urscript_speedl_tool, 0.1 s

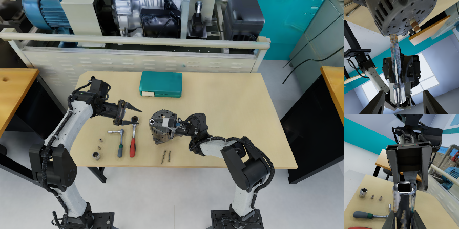R -66 718 436, -99 -10 13, 16 -41 90, 19. L -131 702 456, 91 42 1, 22 -49 84, 46. Camera 948, 1 83 56, 100 -1 0

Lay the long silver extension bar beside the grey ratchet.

speedl(in_tool([0.004, 0.002, 0.000, 0.02, -0.02, -0.01]), a=5) # right
rq_move(255) # right
speedl(in_tool([-0.002, 0.004, 0.001, 0.00, 0.00, 0.00]), a=5) # left
rq_move(130) # left
